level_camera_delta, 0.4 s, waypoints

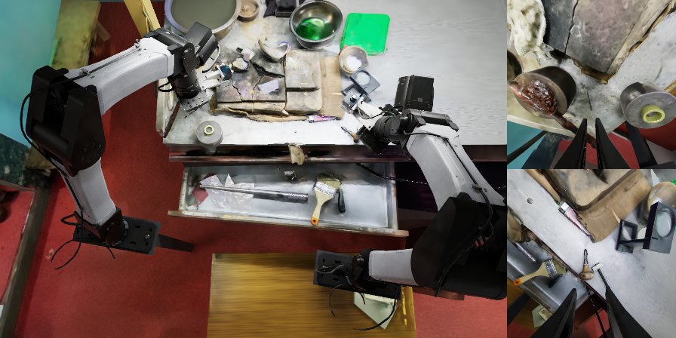R 291 705 328, -8 91 41, 65 -26 71, 41. L -164 722 416, -6 99 12, 47 13 -87, 14. Camera 792, 0 95 30, 100 0 0

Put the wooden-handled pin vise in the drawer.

R503502494495501500501 L503494510505499497499
